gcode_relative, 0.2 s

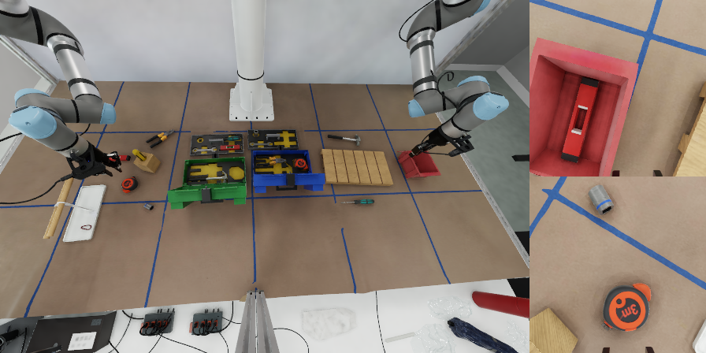R 491 -584 107, 0 0 -100, 51 -86 0, 34. L 445 779 123, 0 0 -100, 29 -96 0, 31. Camera 856 -3 807, -42 7 -91, 6 100 5

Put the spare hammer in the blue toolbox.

T1 G91 G1 X0.0 Y0.0 Z0.0 A0.0 B0.0 C0.0 S33.7
T2 G91 G1 X-23.9 Y-48.6 Z-6.6 A0.1 B0.1 C9.8 S30.3
